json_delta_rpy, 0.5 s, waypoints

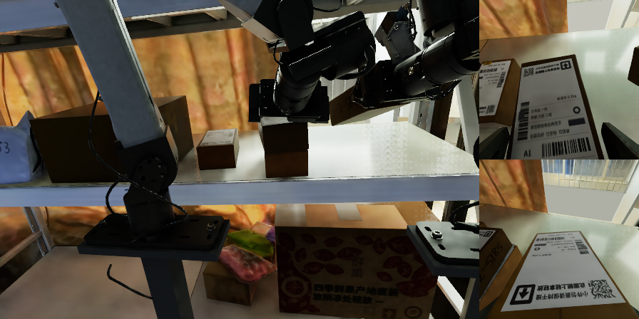R 255 -128 146, 87 32 -39, 34 -94 -1, 82. L 228 44 119, 84 16 -52, 13 -99 -9, 91. Camera -312 21 236, 91 20 -35, 18 -98 -9

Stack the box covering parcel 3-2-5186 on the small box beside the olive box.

{"right": {"position": {"x": 0.4, "y": 0.1, "z": 2.3}, "rotation": {"roll": 0.1, "pitch": -0.6, "yaw": -0.1}, "grip": 0.44}, "left": {"position": {"x": 0.9, "y": -4.1, "z": 13.7}, "rotation": {"roll": 2.8, "pitch": 1.0, "yaw": -2.9}, "grip": 1.00}}
